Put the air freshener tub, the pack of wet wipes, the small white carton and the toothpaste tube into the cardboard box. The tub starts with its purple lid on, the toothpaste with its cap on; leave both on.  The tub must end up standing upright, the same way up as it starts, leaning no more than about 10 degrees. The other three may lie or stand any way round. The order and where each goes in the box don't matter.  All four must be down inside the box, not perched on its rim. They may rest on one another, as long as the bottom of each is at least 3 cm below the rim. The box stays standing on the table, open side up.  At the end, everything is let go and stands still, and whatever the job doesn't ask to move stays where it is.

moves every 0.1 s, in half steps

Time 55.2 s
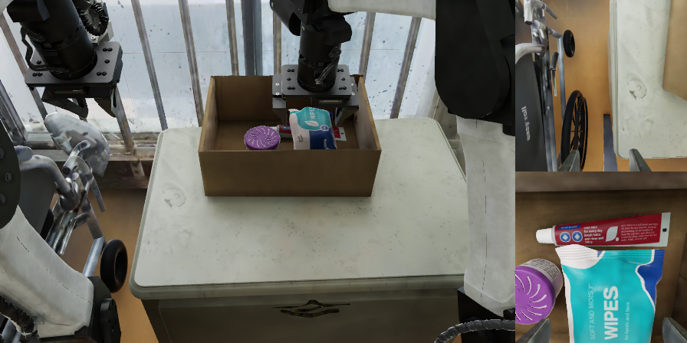C545 R518615395499598517600501497083 L443592371501597526600500499037

R543398466492500495500
R553396463492500495500
R558392461493502496500
R552402464497502498500
R542416468498500499500
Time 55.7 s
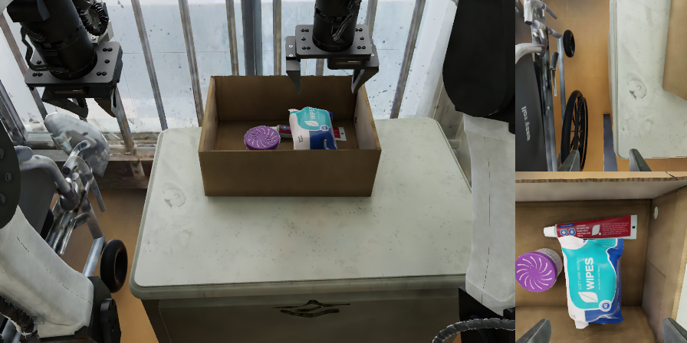C545 R524600394500599517600500497083 L443592371501597526600500499037

R531444467
R524462470
R518474471
R517474478
R515474481
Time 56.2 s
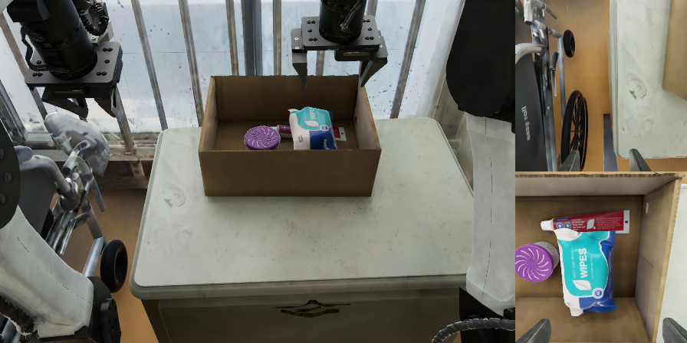C545 R525597393501599515600499497083 L443592371501597526600500499037

R515474481
R512474484
R509482489
R504494493
hold
